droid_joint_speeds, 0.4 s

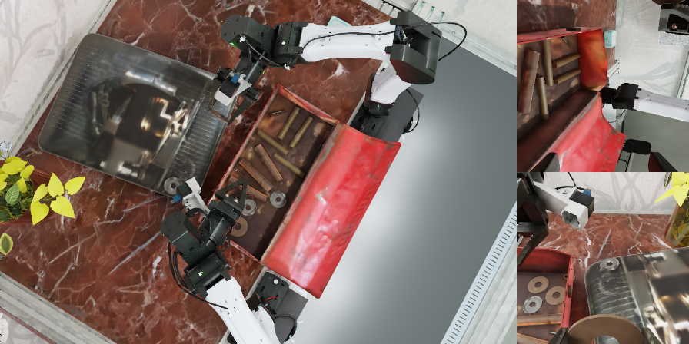R joints 19 87 59 -14 -58 -41, 301 -50 222, 9 93 -35, 100 -7 7, 51. L joints -23 63 39 -24 59 -47, 182 72 197, -2 -93 -38, 1 -38 93, 62. Camera 102 123 1292, 6 -10 -99, -86 -51 0

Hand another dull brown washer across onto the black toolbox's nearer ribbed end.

[0.32, 0.41, 0.71, -0.56, 0.78, -0.03, 0.58, -0.51, 0.01, 0.13, -0.39, -0.78, -0.15, 0.33]
